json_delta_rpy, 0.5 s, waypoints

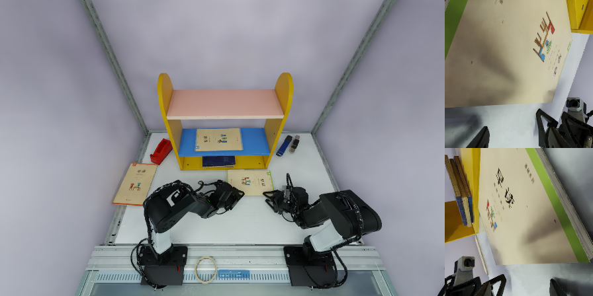R 260 -169 31, 57 65 -50, -36 -35 -86, 49. L 260 -29 39, 44 -67 -60, 33 -50 80, 50. Camera -126 65 894, 64 -1 -77, 0 -100 1

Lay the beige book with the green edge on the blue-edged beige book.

{"right": {"position": {"x": 18.2, "y": 0.1, "z": -7.6}, "rotation": {"roll": 0.1, "pitch": -0.7, "yaw": -0.5}, "grip": 0.55}, "left": {"position": {"x": 16.8, "y": -4.3, "z": -14.3}, "rotation": {"roll": -0.1, "pitch": 0.0, "yaw": -0.6}}}
